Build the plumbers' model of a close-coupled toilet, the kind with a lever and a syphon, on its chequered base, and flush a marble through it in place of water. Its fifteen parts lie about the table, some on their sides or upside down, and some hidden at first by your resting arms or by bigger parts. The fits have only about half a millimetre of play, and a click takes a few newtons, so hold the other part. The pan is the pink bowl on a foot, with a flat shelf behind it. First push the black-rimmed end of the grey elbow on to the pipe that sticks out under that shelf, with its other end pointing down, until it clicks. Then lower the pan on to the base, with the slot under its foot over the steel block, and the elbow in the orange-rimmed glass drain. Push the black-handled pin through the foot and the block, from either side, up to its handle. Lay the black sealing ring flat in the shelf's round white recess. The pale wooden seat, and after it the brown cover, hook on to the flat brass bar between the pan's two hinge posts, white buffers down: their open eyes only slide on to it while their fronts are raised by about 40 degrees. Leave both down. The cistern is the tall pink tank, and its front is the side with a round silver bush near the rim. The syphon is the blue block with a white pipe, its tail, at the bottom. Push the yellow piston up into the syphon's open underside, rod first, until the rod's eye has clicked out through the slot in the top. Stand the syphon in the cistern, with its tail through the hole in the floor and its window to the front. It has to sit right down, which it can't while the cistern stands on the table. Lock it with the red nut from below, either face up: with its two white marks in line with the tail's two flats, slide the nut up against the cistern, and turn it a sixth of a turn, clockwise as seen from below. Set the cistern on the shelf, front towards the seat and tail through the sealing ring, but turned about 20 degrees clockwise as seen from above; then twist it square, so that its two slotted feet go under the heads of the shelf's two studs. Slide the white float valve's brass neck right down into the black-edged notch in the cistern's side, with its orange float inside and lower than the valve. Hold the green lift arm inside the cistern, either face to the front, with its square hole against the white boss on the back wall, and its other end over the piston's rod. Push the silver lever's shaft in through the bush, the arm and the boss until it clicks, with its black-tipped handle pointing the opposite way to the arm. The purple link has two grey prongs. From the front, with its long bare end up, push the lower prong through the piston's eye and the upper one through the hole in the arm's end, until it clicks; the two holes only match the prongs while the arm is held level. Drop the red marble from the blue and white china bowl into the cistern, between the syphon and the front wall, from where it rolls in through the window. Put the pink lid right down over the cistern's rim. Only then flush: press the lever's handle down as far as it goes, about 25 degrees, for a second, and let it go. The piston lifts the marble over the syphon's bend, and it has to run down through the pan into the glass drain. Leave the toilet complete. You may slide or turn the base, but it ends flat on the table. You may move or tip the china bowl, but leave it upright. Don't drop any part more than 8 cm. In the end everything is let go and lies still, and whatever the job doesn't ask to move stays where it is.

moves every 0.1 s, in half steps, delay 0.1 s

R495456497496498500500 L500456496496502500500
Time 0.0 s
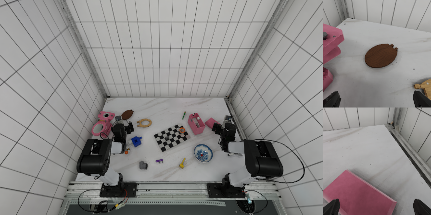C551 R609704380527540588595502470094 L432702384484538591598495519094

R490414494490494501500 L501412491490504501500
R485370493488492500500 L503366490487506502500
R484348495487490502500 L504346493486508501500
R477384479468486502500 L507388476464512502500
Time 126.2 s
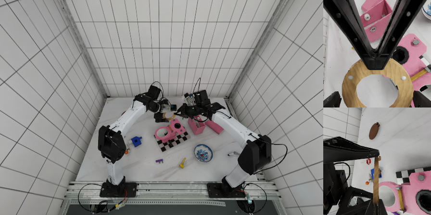C551 R521661372423556530562577514005 L515670375562577516486532406093

L488482497
L477466496
R508494498512496488496 L470450491
R516490496521490477496 L465434493
R522486495527488470496 L461418491
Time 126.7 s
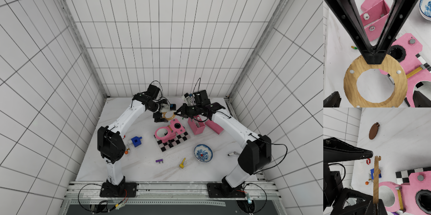C551 R521661372424557530563576515005 L513667374561577516486531406093

R525480494530486469496 L462412486
R526482492530486469496 L462408482
R521488492522490476496 L473442484
R524482491526488472496 L476468481483490497500
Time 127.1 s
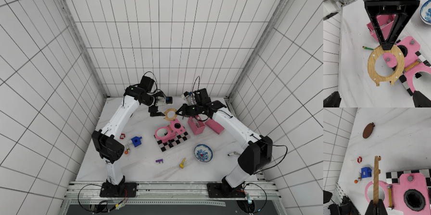C551 R524660371429563532571566527005 L508649373563574522488537408093

R528474491531486467496 L478490482473476495500
R534468490539484463496 L486496485468464490500
R538466488542482457496 L491490488472456485500
R540466484543482456496 L493488489474450485500
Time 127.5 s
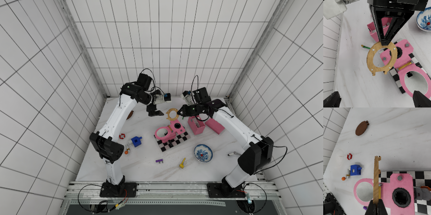C551 R526660371436568536577551539005 L506646371563575520497528404093

R542458485545482457496 L496490495479448485500
R544452485546482458496 L500492504480446486500
R545452487546482458496 L502498508479444485500
R545452487546482458496 L502498513480444483500
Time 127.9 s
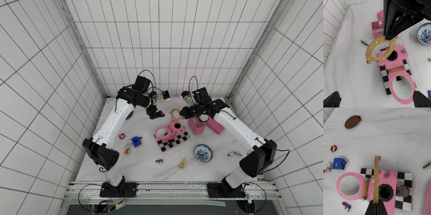C551 R530659369447573542580528553005 L505645367563573526521516404093

R544454489546482458496 L500498512480442483500
R546456490545482457496 L500496512481442484500
R547460488545482457496 L500492512481442484500
R548468487541482455496 L499494513481442484500
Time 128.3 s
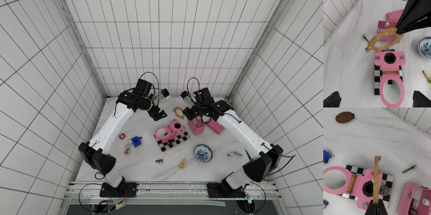C551 R534655368455572552577502564005 L506645366560573533545504411093

R548474487542484453496 L496496514481442484500
R546472490542484453496 L496498511481442484500
R545470492544484454496 L496498511483442485500
R543464495545484457496 L497496510483442485500
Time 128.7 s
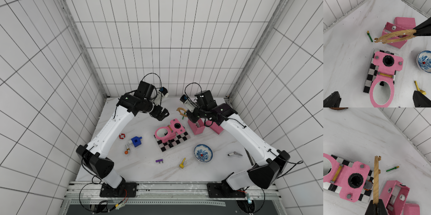C551 R539654366464571560568475569005 L506644366556573540565491424093

R542462497546484458496 L494496510483440485500
R542458497546484458496 L494496510481440484500
R540458499546484458496 L492498509481440484500
R539456498546484458496 L490498508481440484500
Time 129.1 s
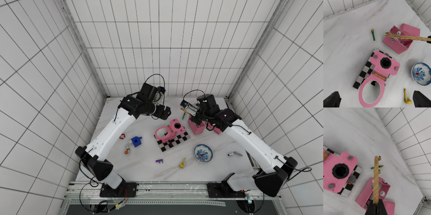C551 R544652365471566569554451569005 L506644365551573545580480444093

R538458499546484458496 L487496506480440486500
R532460498546484458496 L488494504482440487500
R527460498546484458496 L488492504482440487500
R514464497545482460496 L490496505482440487500
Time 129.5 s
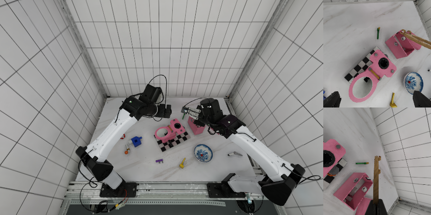C551 R549650364476558578535430563005 L506644363544575549589469467093

R507466497544482458496 L490504508479440488500
R490474497544482458496 L489510510478440489500
R478480494542482457496 L491514511477440491500
R458492491538482460496 L490516508476442493500
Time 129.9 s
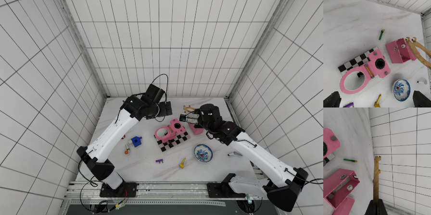C551 R547651363476549584511416553005 L505642362538576552591459493093

R446496493535482461496 L490516508478444494500
R459492499529490471496 L490518508483454497500
R457500502524492472496 L490534513485458498500
R452510502521494473496 L492548516487460499500
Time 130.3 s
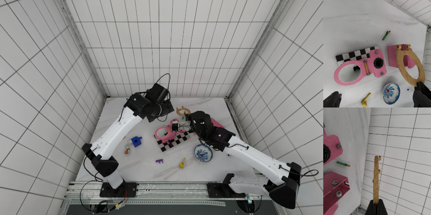C551 R538653361473543586489410542005 L504642361532579552587454517093

R443518498520492470496 L497556521487462499500
R438524498520492470496 L501578529489470503500
R441522497520492470496 L504588540496478502500
R445514498518494474496 L505592545500484504500
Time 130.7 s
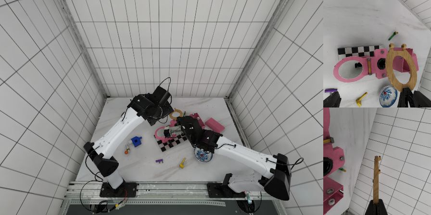C551 R526658360471542586472410535005 L504650361526583549583455533093

R462504501517496480496 L505562543506488501500
R470500503515498483496 L503516537511490497500
R475492503515500486496 L499496532513490498500
R473490502514500488496 L493492526510490499500
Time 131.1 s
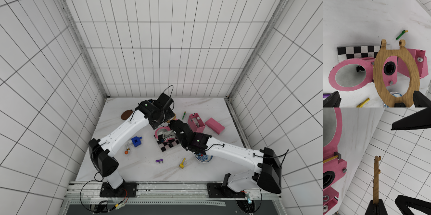C551 R519663359471542586460413529005 L506662364524585547583457535093

R475488503513500489496 L489496522508492502500
R481480505513500494496 L486496520507492504500
R484474507514502497496 L485498517507492504500
R487472506513502498496 L486500515505492503500
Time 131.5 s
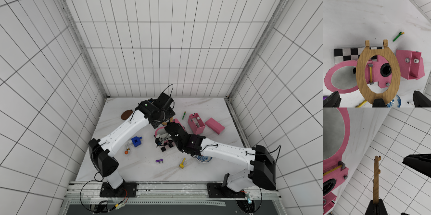C551 R514667358471542586453416525005 L506661365525583549582455535093

R485474505511502497496 L491500511503494502500
R485476505511502497496 L494500506
R487474506511502497496
R491474507510502499496
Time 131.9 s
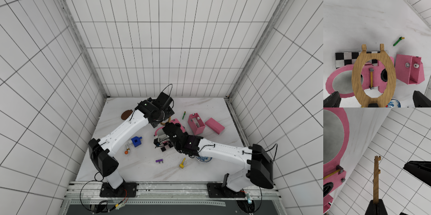C551 R512668358471541586450417523005 L504660367522583552581455537093

R498472508509504501496
R500470507508504502496
R500470507508504502496
R500470507508504502496
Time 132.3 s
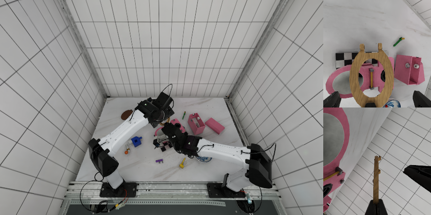C551 R511668358471541586448417522005 L504660367522583552581455537093

R500470507507504504496
R501474505507504504496
R502484504
R502494501
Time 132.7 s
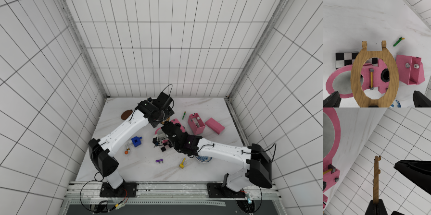C551 R511665359471538588450416520005 L504660367522583552581455537093

hold
hold
hold
hold
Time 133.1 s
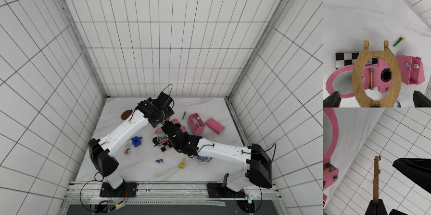C551 R511664359472537588450416520005 L504660367522583552581455537093

L503514507
L505524515499500502500
L506530517
L509530517
L510532518498502503500
L511534516
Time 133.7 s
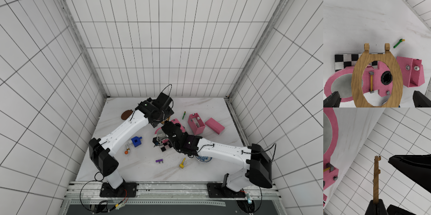C551 R511664359472537588450416520005 L504662368522582553581454538093

L511534516497504505500
L510534515497504505500
L510532515
L509532512
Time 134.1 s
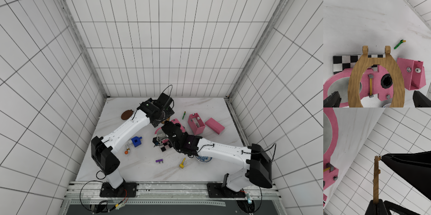C551 R511664359472537588450416520005 L505664370521582552581455538093

L508528510498504503500
L508524507498504503500
L509520505498504503500
L507518504498504503500
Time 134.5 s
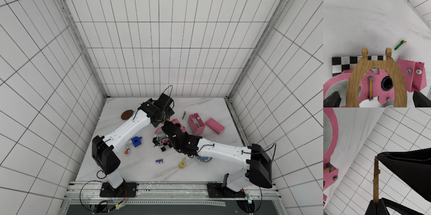C551 R511664359472537588450416520005 L505666371521582553581455538093

L507520504498504503500
L505520503497504505500
L505518503497504505500
L504512500
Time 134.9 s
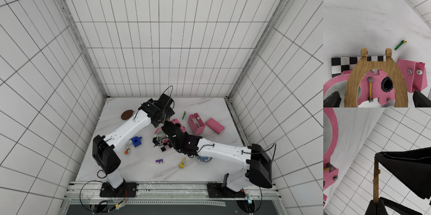C551 R511664359472537588450416520005 L506667371521583552581456538093

hold
L501496498
L501496498
L501496498
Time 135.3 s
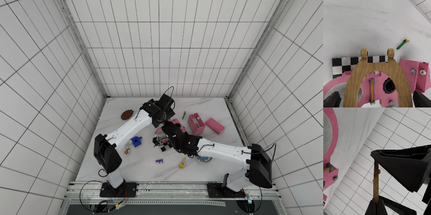C551 R511664359472537588450416520005 L506669372520583551582457537093

L501496498
L501496498
L501496498
L501496498
L501496498
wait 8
L500496500501500498460
L500496500501500498460
L500496500501500498460
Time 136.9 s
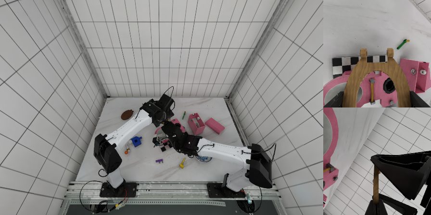C551 R511664359471538588450416520005 L506669372520584551582457537079

L500496500501500498460
L500496500501500498460
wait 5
R503500502500502500516
R504500505500502500516
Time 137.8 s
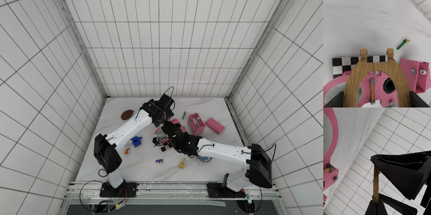C551 R511664359471538588450416520006 L506669372520584551582457537079

R504500505500502500512
R504500505
R508494484 L499504502
R510486464500500500500 L499506502
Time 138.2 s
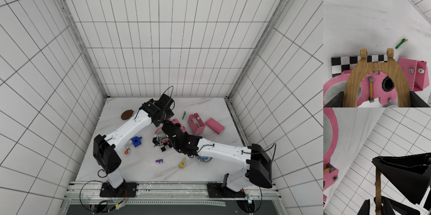C551 R511664359471537588450416520019 L506668371522583551582456537079

R517480448 L498508496498514508490
R523486442 L495510490496530514490
R537528457485510505500 L492512486496542519490
R541564471473516514500 L488514481494550522490
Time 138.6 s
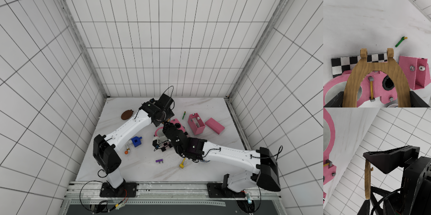C551 R511658351467535588454413517019 L507668371523583550585458531079

R545592480464520521500 L487514478493554524490
R541602478458520526500 L487514476493556524490
R538598476457518533500 L488512474493556524490
R534592474458518535500 L488508477494558522490
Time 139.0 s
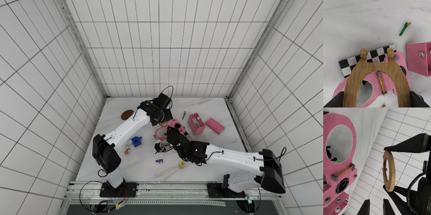C551 R516668347469543585467412533019 L506670369526587542594467511079

R534588474458518538500 L490506478494558522490
R535590477457520540500 L489506479494558522490
R535590477456520539500 L492512479493558524490
R531586476456520542500 L490520478492558525490
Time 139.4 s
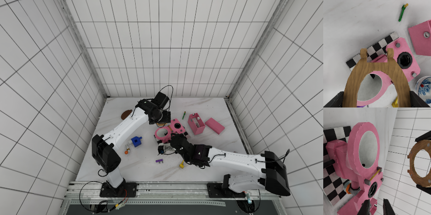C551 R520680342467552579487415551019 L505669365529590534596475486079

R529582475458518543500 L492526479489558526490
R526580476459518545500 L489528479489556526490
R523578477459518545500 L489528479489556526490
R519574476459518545500 L487526478489556526490
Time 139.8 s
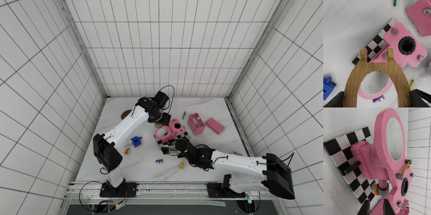C551 R525692338464560571508426567019 L504670362527593526591484461079

R517572475459518545500 L490524478487558525490
R518568478461518546500 L491526476487558525490
R518558485462518547500 L489528475487558525490
R516550493463520550500 L488528474486558527490
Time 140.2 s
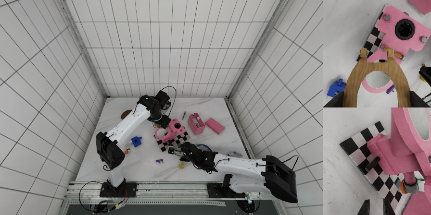C551 R530703335457565563528443577019 L504671359523596517579492439079

R515532507466520552500 L488526474487558525490
R512518514469520551500 L490524473487558525490
R513500529473518554500 L492528474486556527490
R511486537475518553500 L496530479486556527490
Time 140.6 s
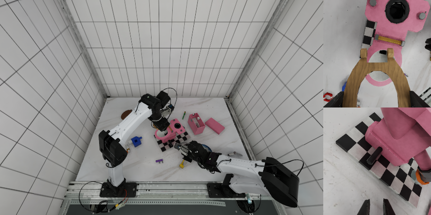C551 R534708336451563560549464579019 L502673356517598510561497421079

R510476546479518550500 L509538489489542522490
R506474541482514545500 L513542494490528517490
R504476535485510537500 L516540500491516511490
R498486520487504525500 L511532502492508509490
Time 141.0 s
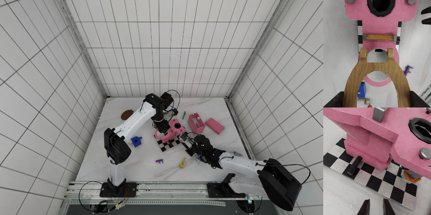C551 R537704345444556562565483574019 L504676355512599505546499411079

R496490519488502521500 L506522501493506508490
R495490520490502517500 L504516500496504507490
R499486525491504518500 L504514498497504505490
R498486522492504516500 L502516497494504506490
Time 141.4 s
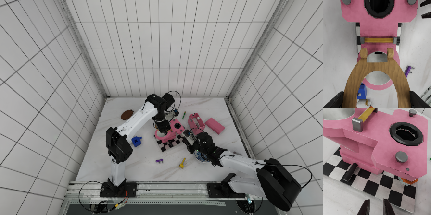C551 R538702347441553561569493572019 L505677355511599504544499410079

R498488520493504515500 L502516497494504506490
R499490521495504513500 L502516497494502506490
R498490522495504513500 L500512496495502504490
R500490523495504513500 L499504497
